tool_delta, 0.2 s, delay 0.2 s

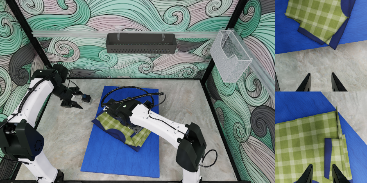R 5 696 383, 24 89 40, 74 10 -67, 34. L -278 660 464, 41 91 11, -22 22 -95, 35. Camera 885, 1 77 64, 100 -1 0

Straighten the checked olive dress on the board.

R496505496494506500499 L515506501494507507499
